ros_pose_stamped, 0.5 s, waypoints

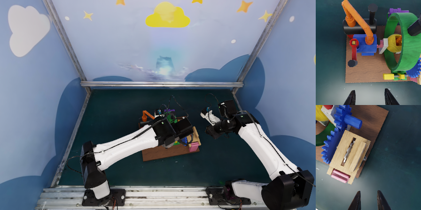R 276 -223 175, 34 24 -91, 57 -82 0, 22. L 225 37 234, 56 10 -82, 18 -98 0, 39. Camera -132 60 879, 64 -2 -77, -1 -100 2
right_pose: {position: {x: 0.2756, y: -0.2231, z: 0.1755}, orientation: {x: -0.932, y: -0.293, z: -0.203, w: 0.064}}
right_gripper: {position: 0.0223}
left_pose: {position: {x: 0.2251, y: 0.0368, z: 0.2337}, orientation: {x: -0.950, y: -0.084, z: -0.299, w: 0.027}}
left_gripper: {position: 0.0392}

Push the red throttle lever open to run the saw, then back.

finished: true
